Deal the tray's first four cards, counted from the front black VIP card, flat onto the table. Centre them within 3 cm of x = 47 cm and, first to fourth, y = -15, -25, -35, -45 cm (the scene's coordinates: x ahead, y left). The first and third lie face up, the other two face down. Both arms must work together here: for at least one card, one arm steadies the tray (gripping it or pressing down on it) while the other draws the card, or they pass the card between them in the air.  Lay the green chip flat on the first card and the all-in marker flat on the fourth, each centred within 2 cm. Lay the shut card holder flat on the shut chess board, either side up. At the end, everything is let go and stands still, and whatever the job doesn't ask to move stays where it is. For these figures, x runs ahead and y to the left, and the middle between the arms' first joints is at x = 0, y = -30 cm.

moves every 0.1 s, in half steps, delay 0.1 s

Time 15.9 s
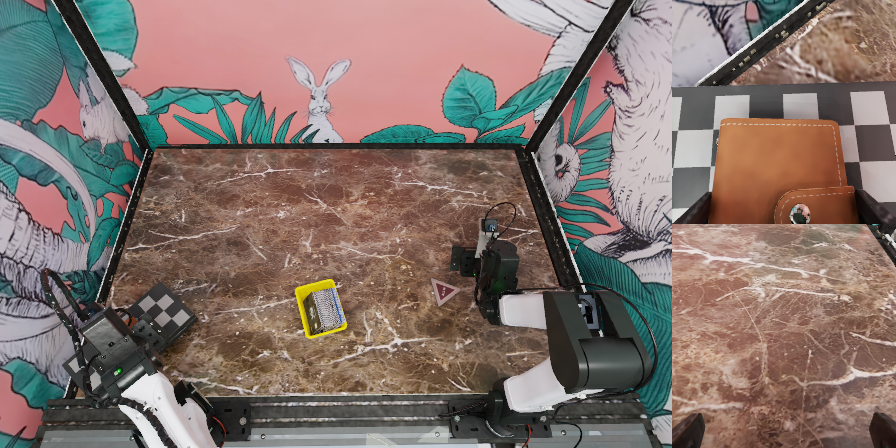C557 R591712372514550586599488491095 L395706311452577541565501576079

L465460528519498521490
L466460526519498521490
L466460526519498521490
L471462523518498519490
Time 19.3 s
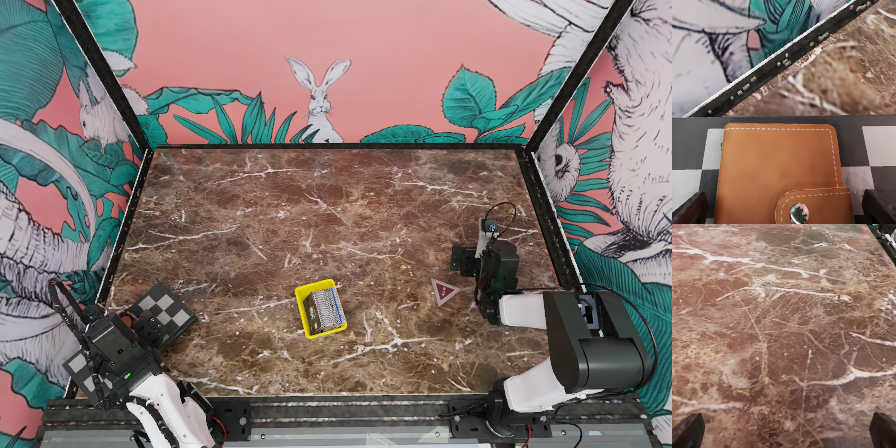C557 R591712372514550586599488491095 L390711315444568548564499577090

L503506497
L504506498
L504504498
L503504500
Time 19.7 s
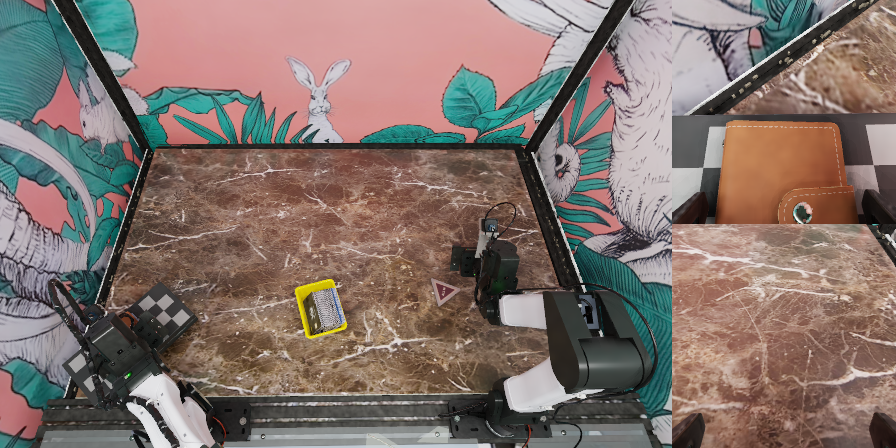C557 R591712372514550586599488491095 L390711315444568547564499577090

hold
L503502500
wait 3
L501472498
L501442498
L527434501495502496489
L552440509494506495489
L580472503486506489494
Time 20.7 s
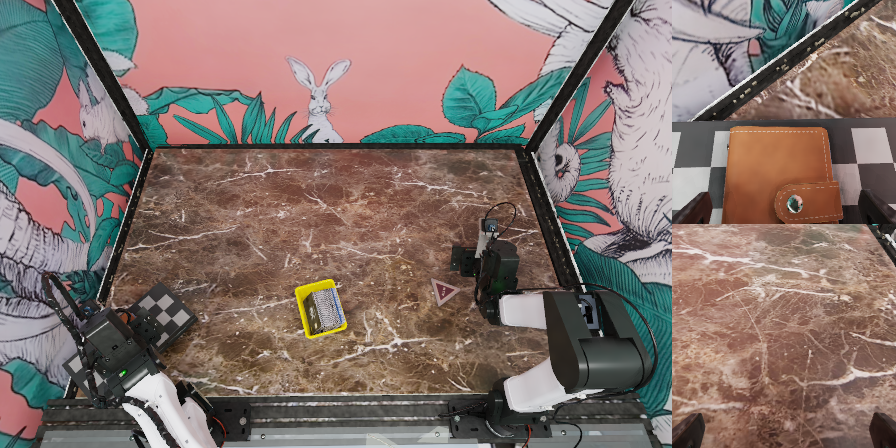C557 R591712372514550586599488491095 L392705316446569549566499575083

L585494486480500487500
L577494477479492488500
L567488474482486491500
L561486475483482492500
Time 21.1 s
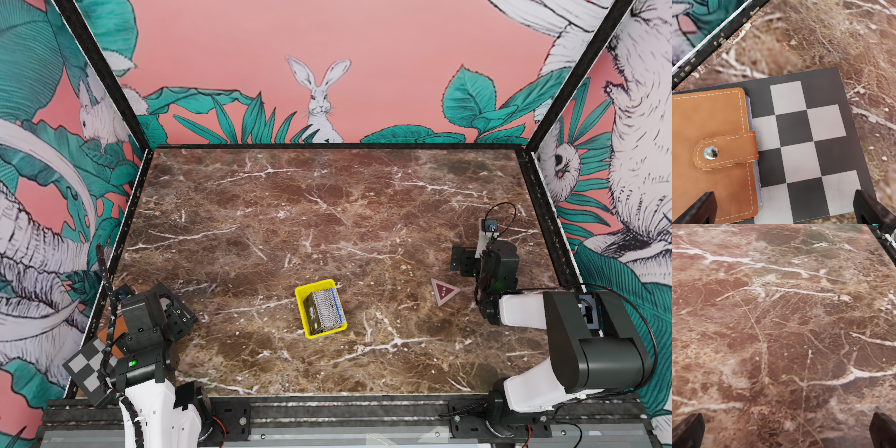C557 R591712372514550586599488491095 L411704319459577549577500564080

L560490474482482493500
L558490475482482493500
L556488478484480495500
L555486483487480494500
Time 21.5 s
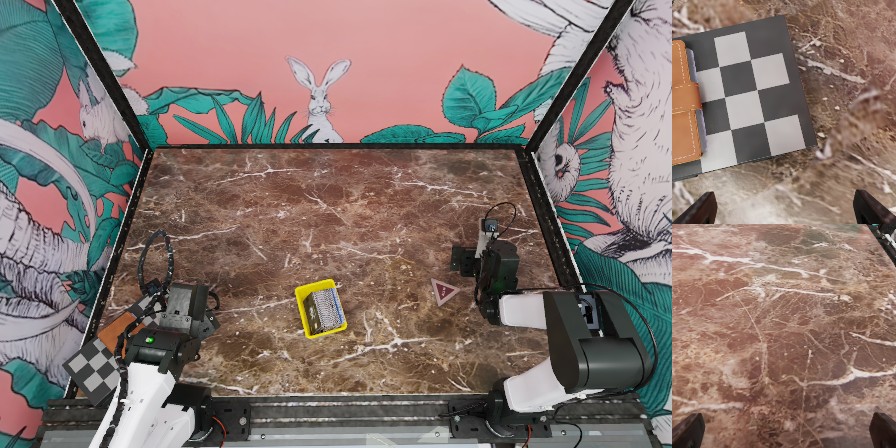C557 R591712372514550586599488491095 L423704318466584542579501561080

L558486485488484496500
L558486488488486496500
L560486489488488496500
L562488490488488496500
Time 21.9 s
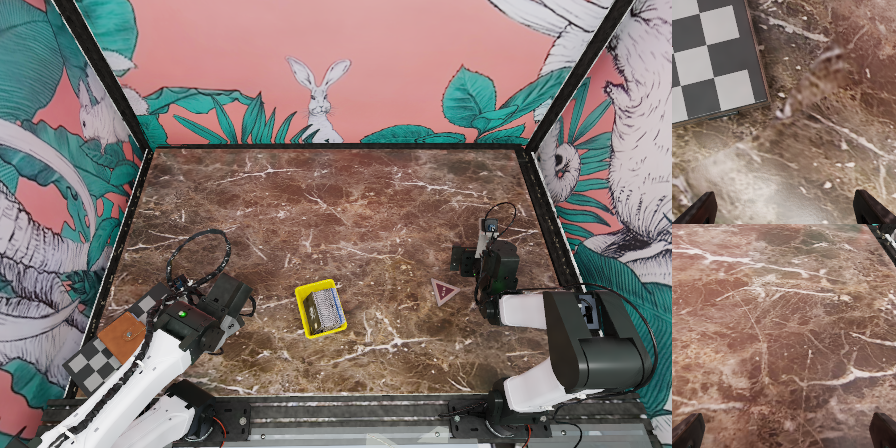C557 R591712372514550586599488491095 L436703318470589535580503561080

L567490490485492493500
L570490490483494492500
L572492491483496492500
L573492489483498489500
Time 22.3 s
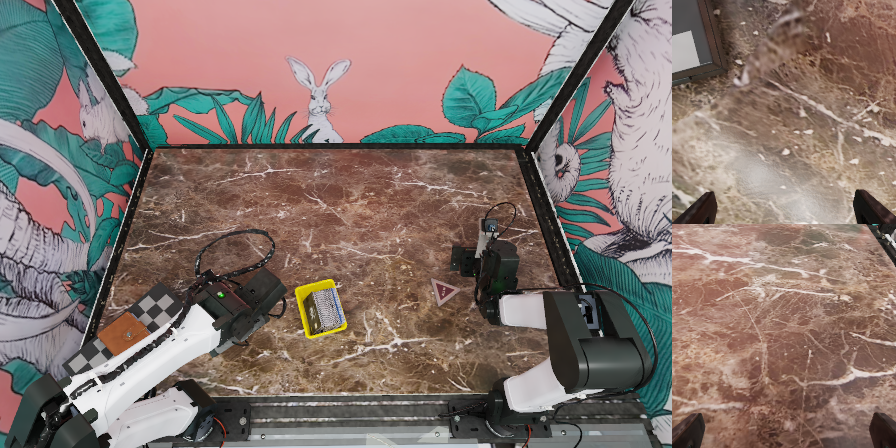C557 R591712372514550586599488491095 L450704319474592529580504559080

L573492489482498491500
L573494489481498492500
L576494489481500492500
L574496488481502492500
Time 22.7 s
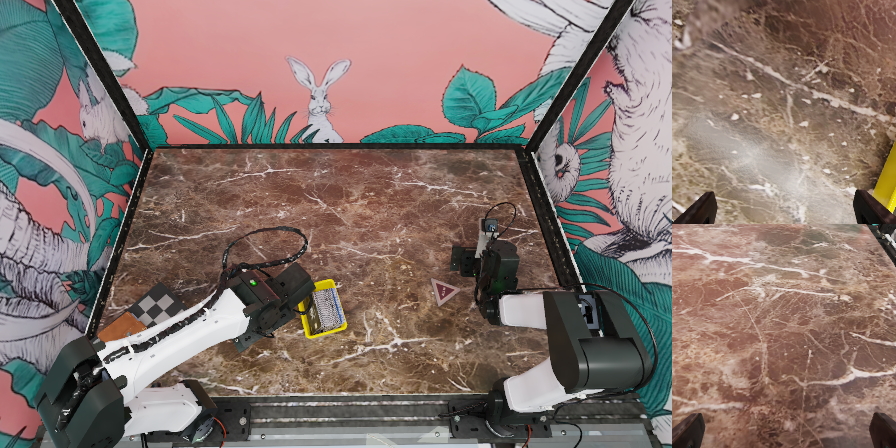C557 R591712372514550586599488491095 L464704320481595523582502557080

L573496489481502492500
L574496491481502492500
L576496492481504492500
L579496491481504492500
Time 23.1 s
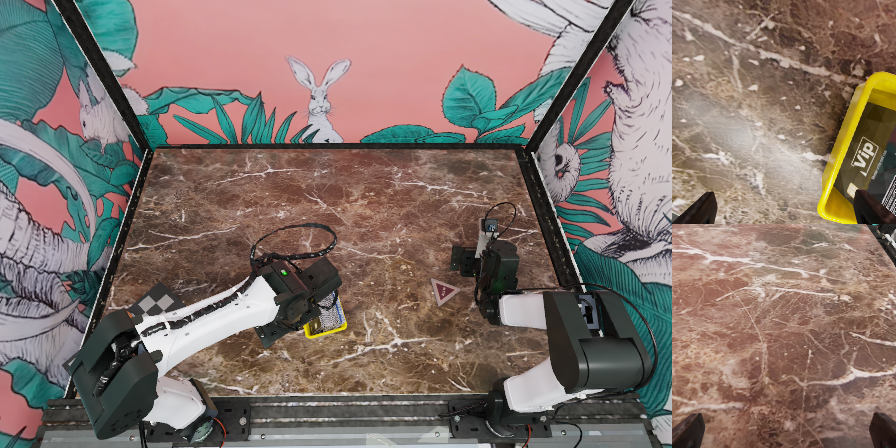C557 R591712372514550586599488491095 L477704320488598516584502554080

L577496490481504492500
L550496489484502497500
L543498488484502497500
L536498488486502499500
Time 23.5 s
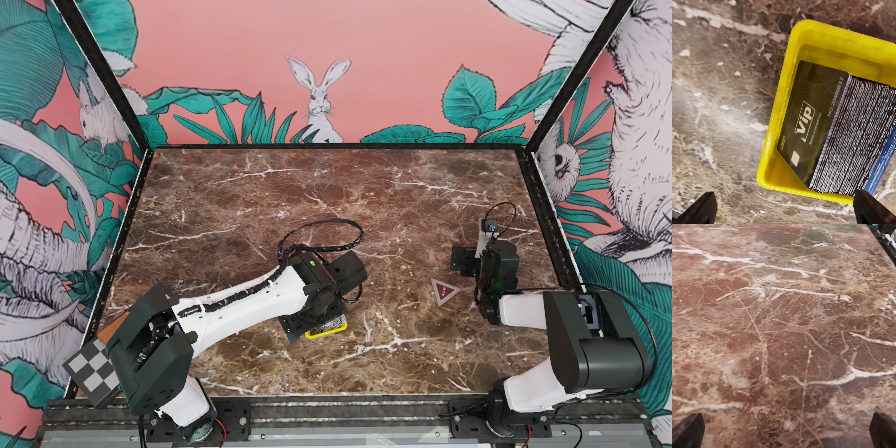C557 R591712372514550586599488491095 L490704321494599510586500551080

L540496489486502499500
L526496487489502501500
L520498488487500503500
L514498488489500504500
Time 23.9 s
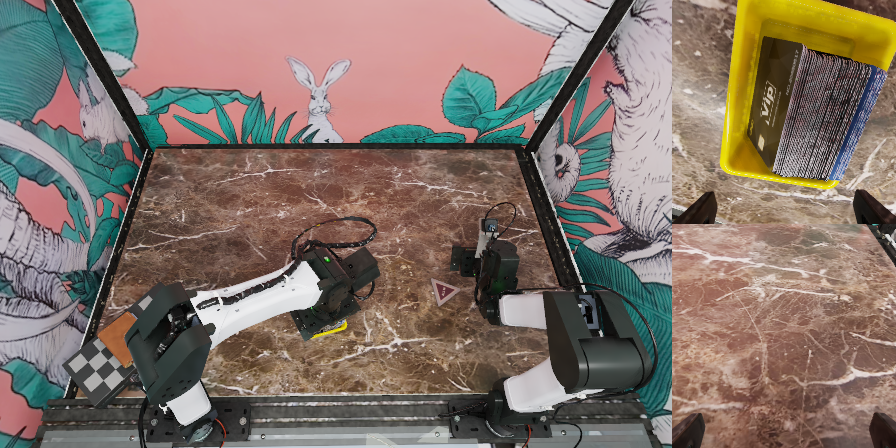C557 R591712372514550586599488491095 L497705321498600506587499549080

L514500488489500504500
L510500488489500504500
L507498488489500504500
L509498489492500504500
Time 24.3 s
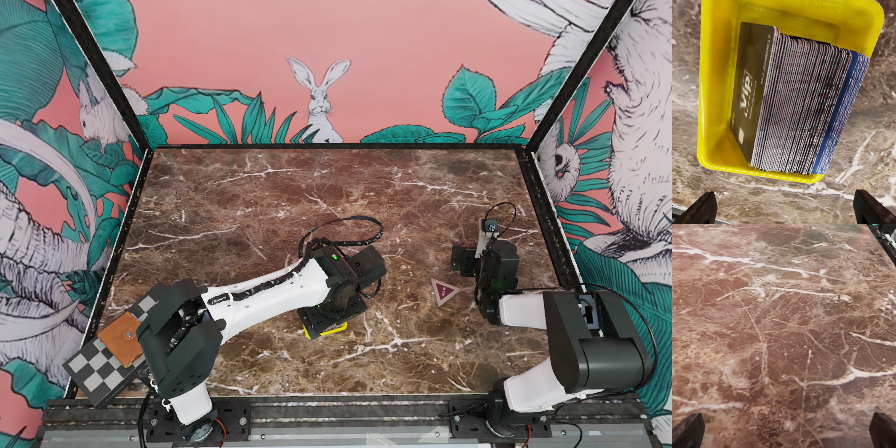C557 R591712372514550586599488491095 L501705321500600503588499548080

L507498488491500505500
L507498488491502505500
L502498488492500507500
L494498488494500508500
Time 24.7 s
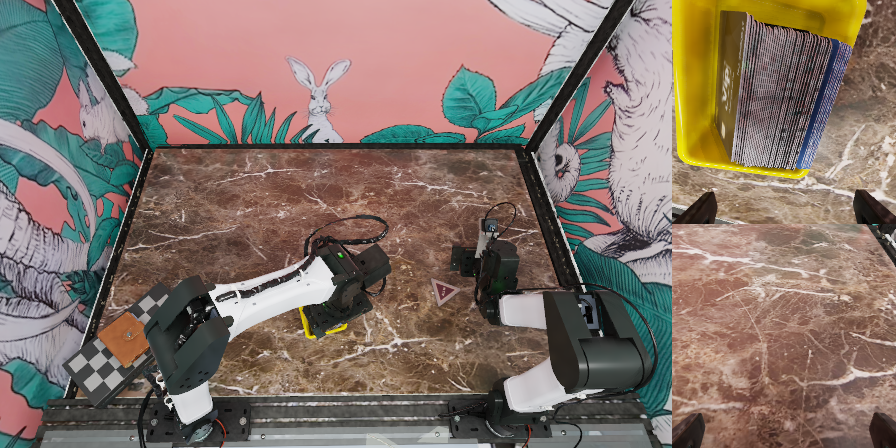C557 R591712372514550586599488491095 L504706321502600501588498548080

L490496487494500508500
L489496488494500508500
L489496488494500508500
L489496488494498508500
L488496490495498506500
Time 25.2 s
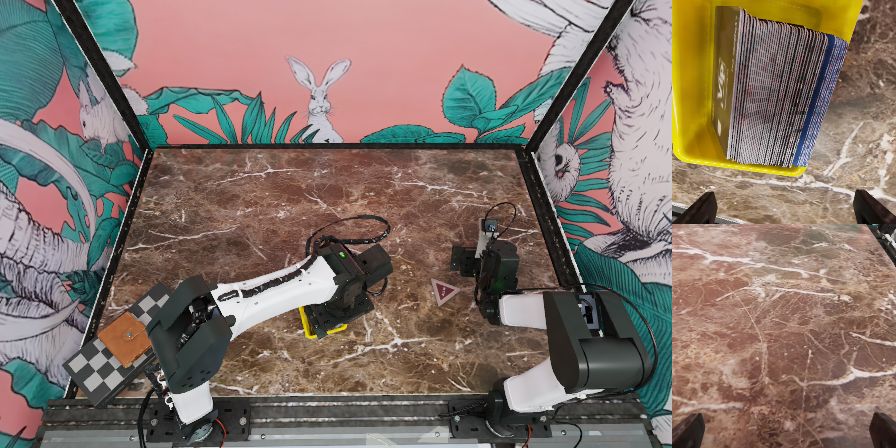C557 R591712372514550586599488491095 L504706321501600501588498547080

L488500490495500506500
L491500492
L495500496
hold
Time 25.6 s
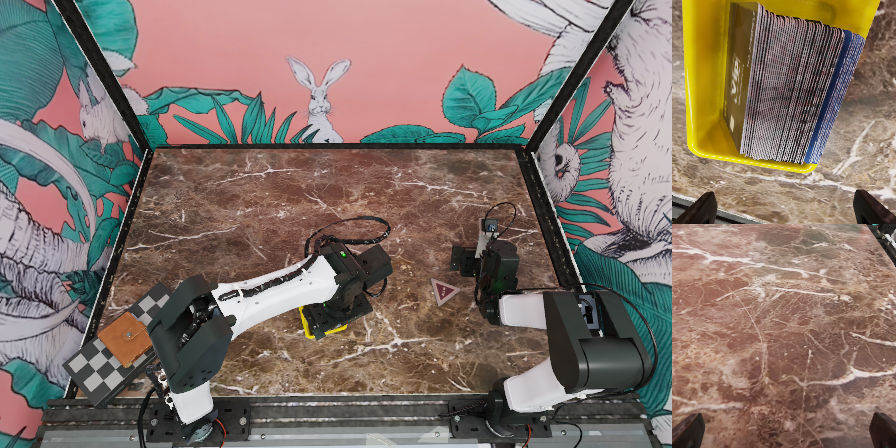C557 R591712372514550586599488491095 L503705320499600498588502547080

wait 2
L504514501
L506524499
L508532499
L507536498
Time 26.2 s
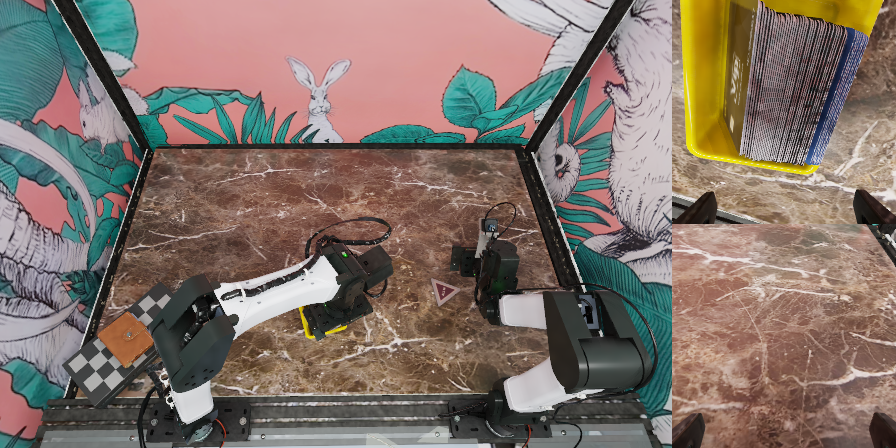C557 R591712372514550586599488491095 L503706320498600498588502547080

L503536497
L501528498
L498520506
L496516512
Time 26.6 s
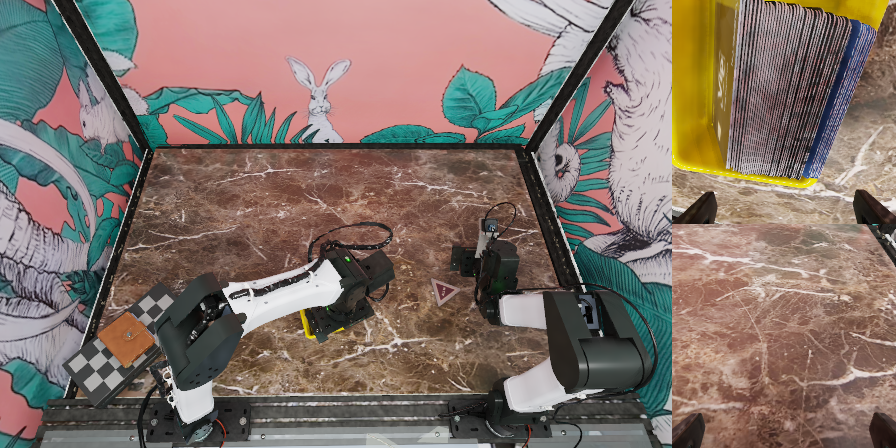C557 R591712372514550586599488491095 L504710319498600498588502547080

L492516514
L490516515
L492514514
L491512511
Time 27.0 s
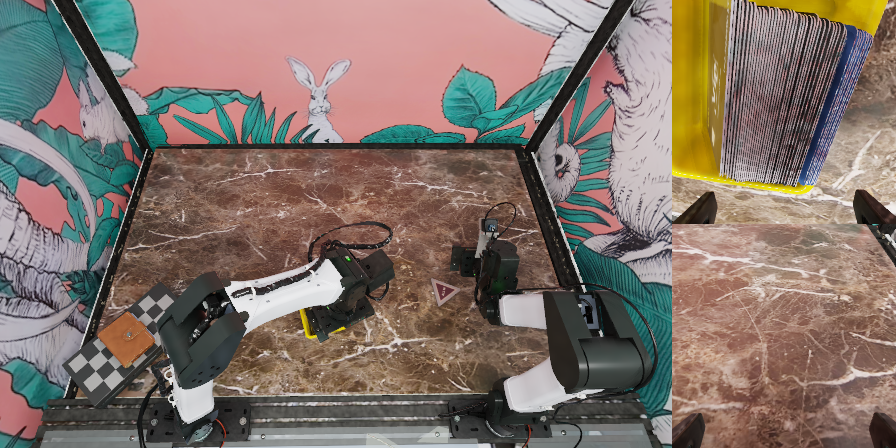C557 R591712372514550586599488491095 L504710320499600498588502548080

L493510505
L493510505
L493510505
L493510505
L493508505
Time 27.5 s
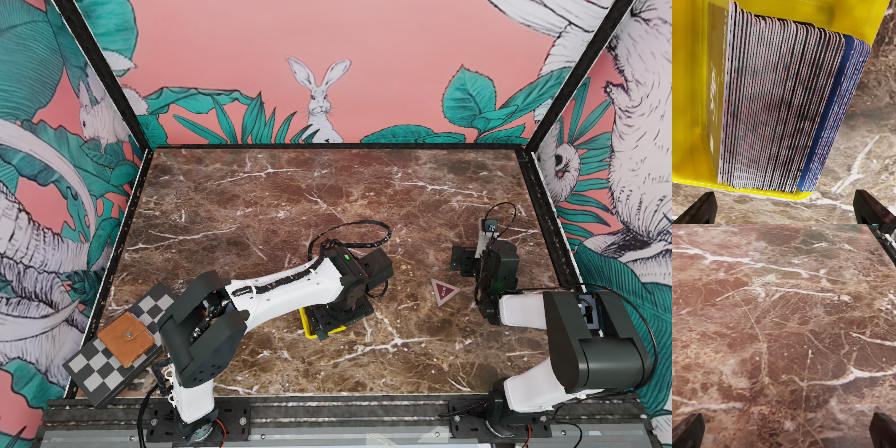C557 R591712372514550586599488491095 L504711321499600498588502547080

L495506503
L497504500
hold
hold
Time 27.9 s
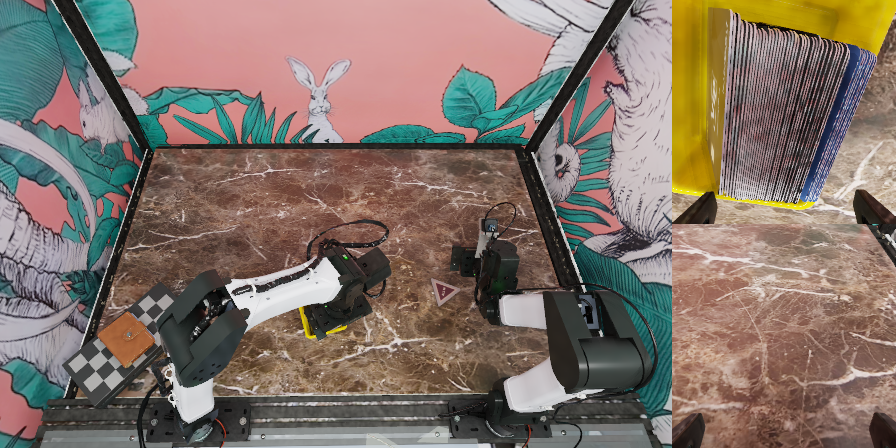C557 R591712372514550586599488491095 L503712321499600498588502547080

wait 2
L500498503
L501498508
L500498510
L501498511
L503498513
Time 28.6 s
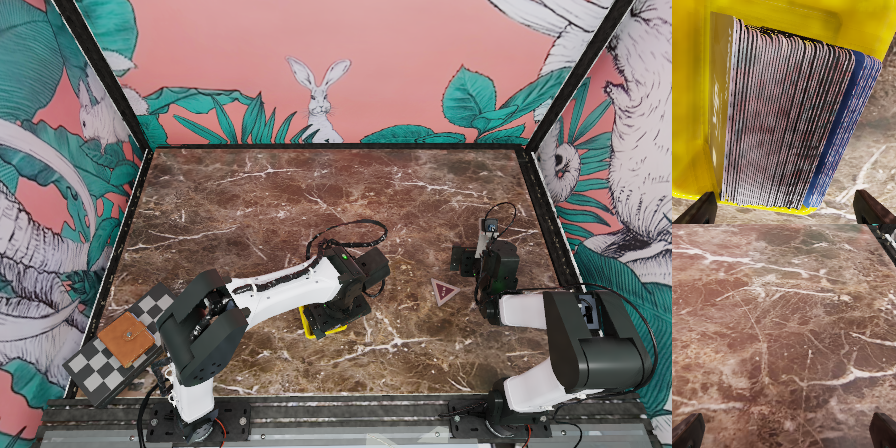C557 R591712372514550586599488491095 L503712322498600498588502547080

L504496514
L505494517
L506492518
L508490519
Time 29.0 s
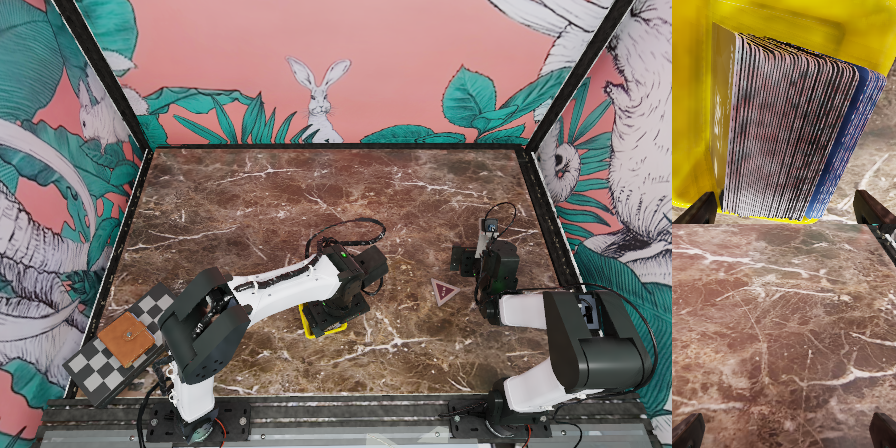C557 R591712372514550586599488491095 L502713323498600497588503547080

L506490518
L506490515
L506490512
L507490508
